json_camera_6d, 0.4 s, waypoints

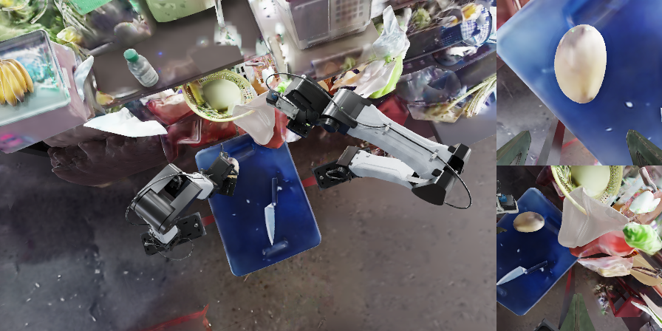R 124 -138 817, -29 -9 95, 44 -90 5, 0. L -110 62 1079, 9 0 100, 96 26 -8, 92. Camera 867, -4 -12 -99
{"right": {"position": [0.124, -0.138, 0.817], "rotation": [-0.850, -0.431, -0.302, 0.437, -0.898, 0.052], "gripper": 0.000}, "left": {"position": [-0.110, 0.062, 1.079], "rotation": [0.263, -0.964, -0.027, 0.961, 0.265, -0.083], "gripper": 0.092}}

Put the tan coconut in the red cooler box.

{"right": {"position": [0.109, -0.123, 0.829], "rotation": [-0.877, -0.366, -0.313, 0.370, -0.928, 0.048], "gripper": 0.000}, "left": {"position": [-0.109, 0.069, 1.104], "rotation": [0.261, -0.965, -0.019, 0.963, 0.262, -0.066], "gripper": 0.092}}
